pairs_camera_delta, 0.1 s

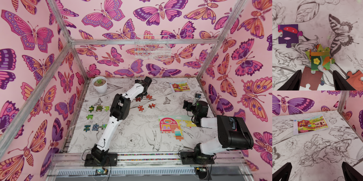R 435 92 940, 11 -43 89, 99 13 -7, 92. L 25 35 1053, -15 24 96, 94 -26 22, 58. Camera 879, 0 -63 -77

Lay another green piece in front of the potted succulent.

R: position x=+0 y=+0 z=+0 rotation rx=+0.1 ry=+0.0 rz=+0.0 grip=+1 | L: position x=+7 y=+4 z=+5 rotation rx=+0.2 ry=+0.3 rz=+0.1 grip=+1
